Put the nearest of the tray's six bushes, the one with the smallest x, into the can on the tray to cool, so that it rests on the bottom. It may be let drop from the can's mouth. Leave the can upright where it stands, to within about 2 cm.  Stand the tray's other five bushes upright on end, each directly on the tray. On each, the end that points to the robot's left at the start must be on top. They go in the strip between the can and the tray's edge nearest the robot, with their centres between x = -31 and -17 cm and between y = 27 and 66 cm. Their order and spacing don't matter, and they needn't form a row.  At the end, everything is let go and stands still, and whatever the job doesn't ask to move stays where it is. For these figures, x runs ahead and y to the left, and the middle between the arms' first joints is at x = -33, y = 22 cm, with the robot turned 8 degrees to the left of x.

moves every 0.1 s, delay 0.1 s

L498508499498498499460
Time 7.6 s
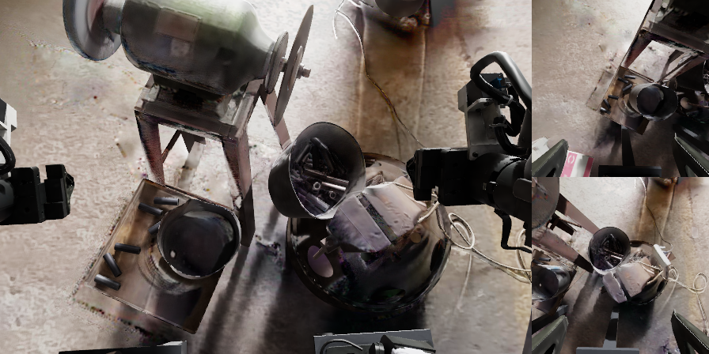C570 R563630300496586551600501506092 L424635294497589545600500506092

L496517498496496498460
L492533496492491496477
L488542496490487494500
L485556493487482492500
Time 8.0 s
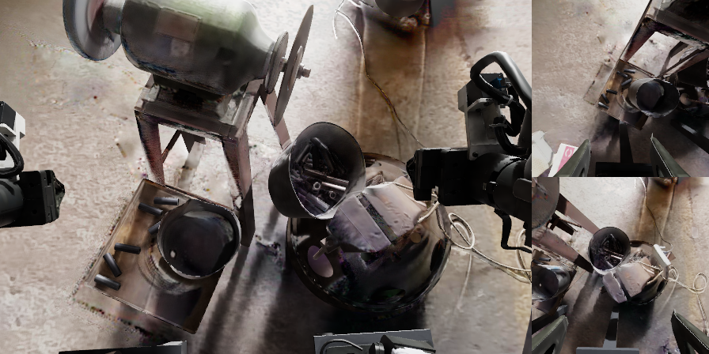C570 R563630300496586551600501506092 L423644293498593537599497512049

L483565492486480491500
L482572490485478490500
L482574490485477490500
L483574489485477491500
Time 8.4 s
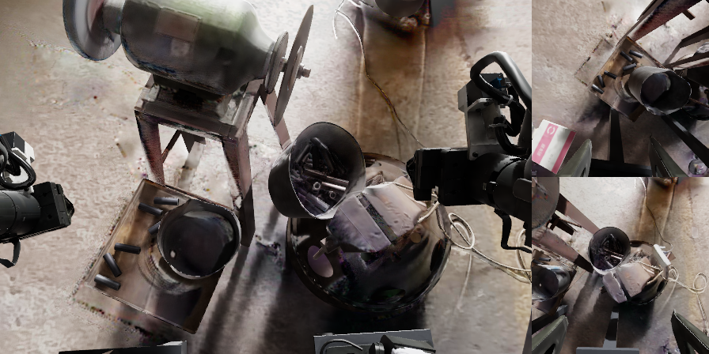C570 R563630300496586551600501506092 L417668290501598521594492533049

L484575488486477491500
L485575487487477491500
L486575487487477491500
L487574486487478491500
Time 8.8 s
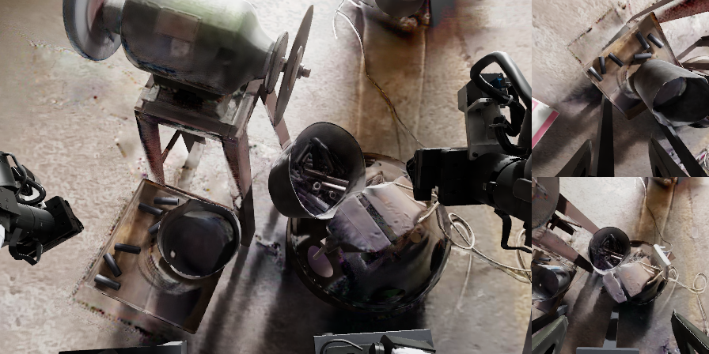C570 R563630300496586551600501506092 L411694287506600506583491555049

L488574486488478491500
L489574486489477491500
L490574486489477491500
L491573486489477490500
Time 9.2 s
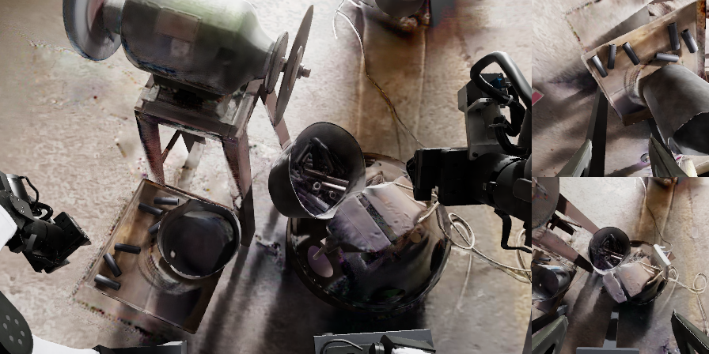C570 R563630300496586551600501506092 L406721283514599495568494573049

L491573486489477490500
L491570489490477490500
L487566496493478492500
L486556501496481494500
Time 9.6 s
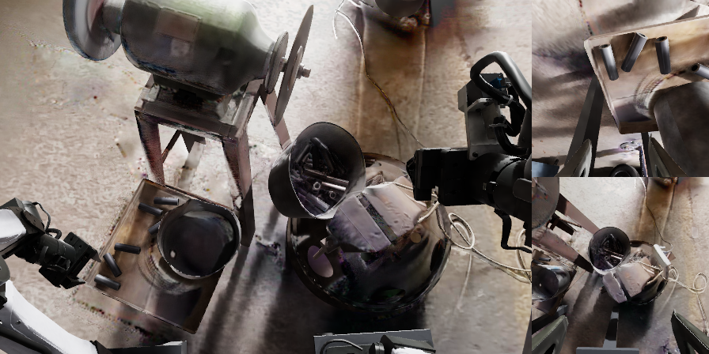C570 R563630300496586551600501506092 L404746276526595485550500587049

L488550502497484495500
L492539504499489497500
L494532505500492498500
L496518506501495499500
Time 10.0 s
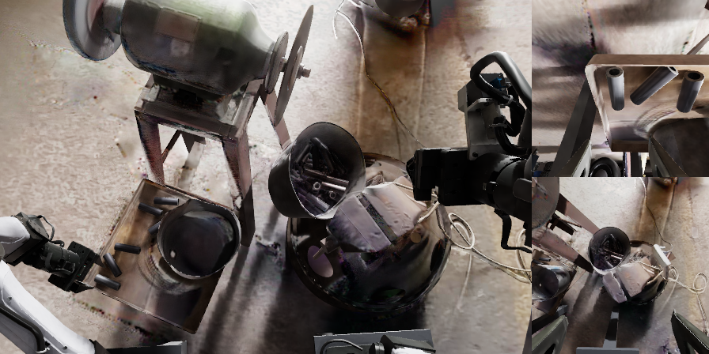C570 R563630300496586551600501506092 L402761275532593484540503592049

L496509506502496499500
L496503507502497500500
L495502507503497500500
L496502506502497500500
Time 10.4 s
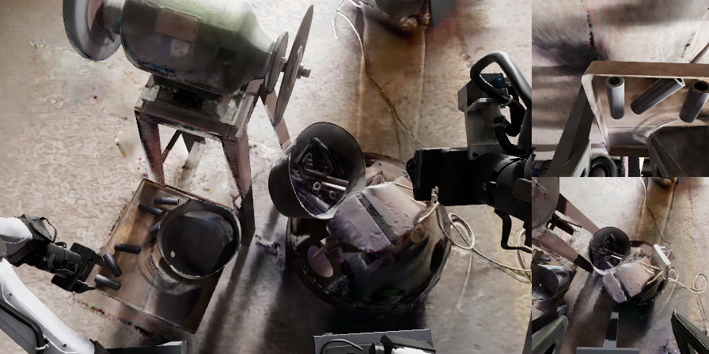C570 R563630300496586551600501506092 L402763275532593484538503592049

L496502506502497500500
L496502506502498500500
L496502506502498500500
L496502506502498500500
L497502506502498500500
L497502506502498500500
L497502506502498500500
L497502505502498500500
L497502506502498500500
L497502504
L497502504
L498502504
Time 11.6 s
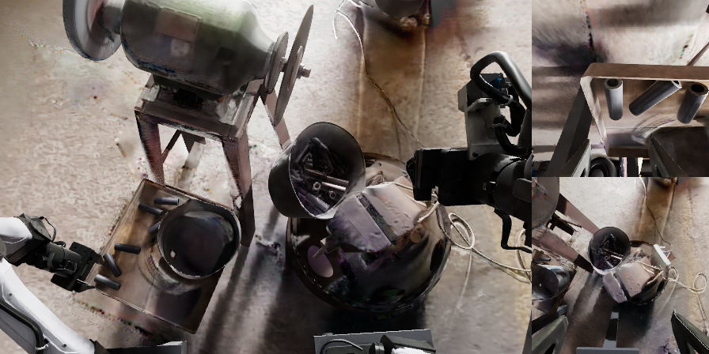C570 R563630300496586551600501506092 L401763276532593485538502593049

L498502504
L498502503
L498502503
L498502503
L498502503
L498502503
L499502502
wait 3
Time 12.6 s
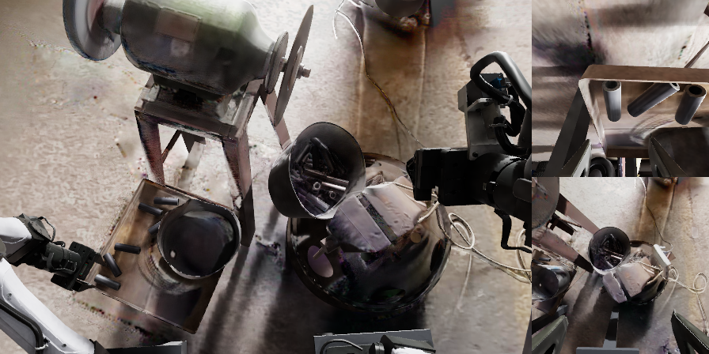C570 R563630300496586551600501506092 L401763276533593486537502593049

hold
L496506498500499500490
L493512496500499500490
L493520495500500500495
L496524496
L499523498
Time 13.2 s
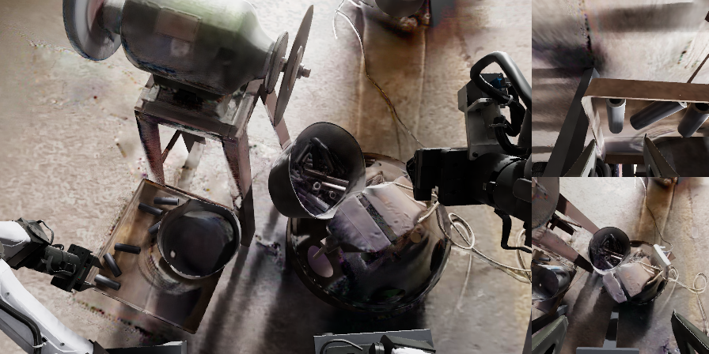C570 R563630300496586551600501506092 L399769275533593487534501594040

L501520499
L501516502
L501515504
L502511504
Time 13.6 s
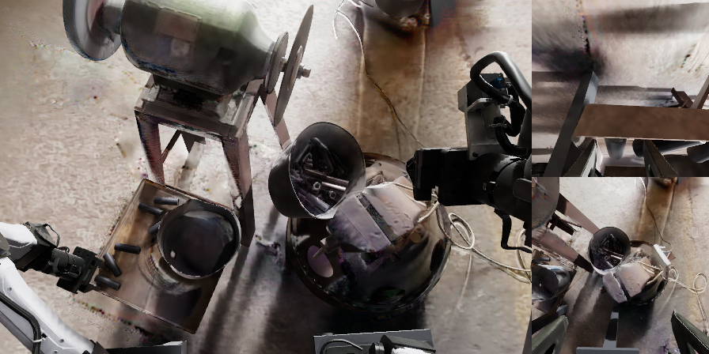C570 R563630300496586551600501506092 L399776275533593487534501594040

L502509502
L502504501
L501503501
L501503501
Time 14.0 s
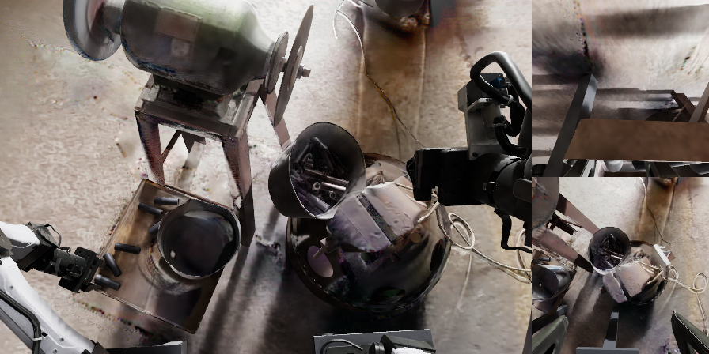C570 R563630300496586551600501506092 L399777276533593487534501594039

L501503501
L501503501
L501503501
L502503501
L502503501
L502503500500502500461
L501503501500502500461
L502502499499502500481
L502502499499502500481
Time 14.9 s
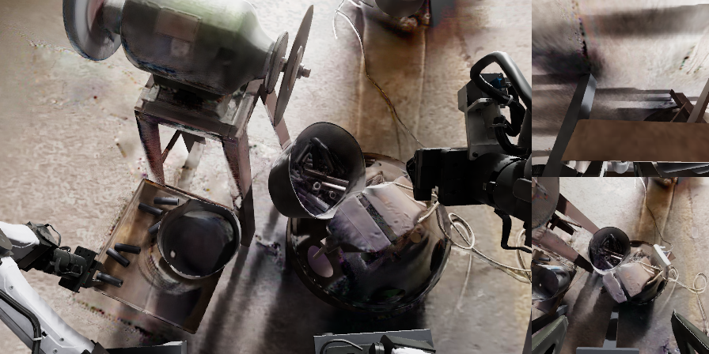C570 R563630300496586551600501506092 L399777276534593488534500594020

L501503499499502501481
L501494500
L502486499
L505468501
L506450503499503501490
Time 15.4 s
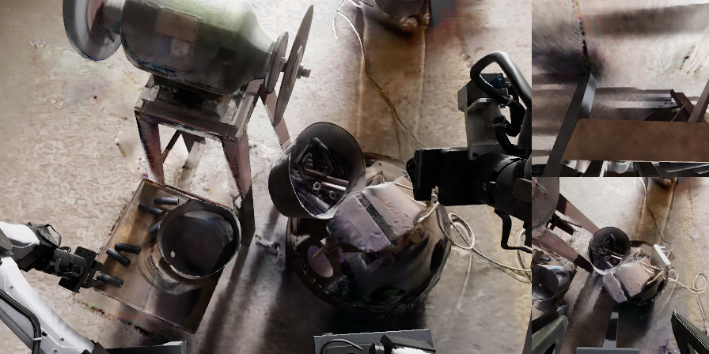C570 R563630300496586551600501506092 L401776274535593486534501594020

L510430514501506503490
L514420521503509506490
L525418522503512506490
L533421519502513506490
